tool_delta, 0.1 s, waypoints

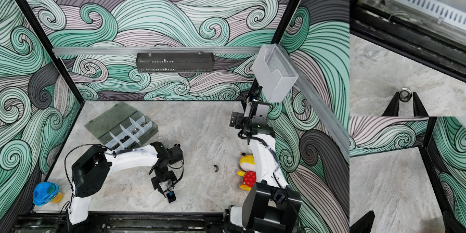R 320 621 506, 16 64 76, 98 0 -21, 92. L -38 806 229, 17 87 -47, -92 -2 -38, 18. Camera 866, -1 76 64, 100 1 0

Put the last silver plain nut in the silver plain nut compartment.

R500500499500501500500 L488497480508497491482
